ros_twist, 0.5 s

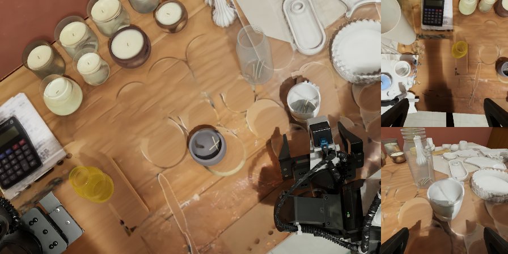R 220 -182 69, 86 -41 -32, -43 -90 0, 94. L 286 257 299, 48 3 -88, 4 -100 -1, 93. Camera 6 10 919, 40 -3 -92, -55 -80 -22

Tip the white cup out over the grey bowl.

right_twist: {linear: {x: -0.001, y: -0.003, z: 0.000}, angular: {x: -0.01, y: -0.01, z: -0.01}}
right_gripper: {position: 0.094}
left_twist: {linear: {x: -0.005, y: 0.007, z: 0.017}, angular: {x: 0.00, y: 0.06, z: -0.04}}
left_gripper: {position: 0.094}
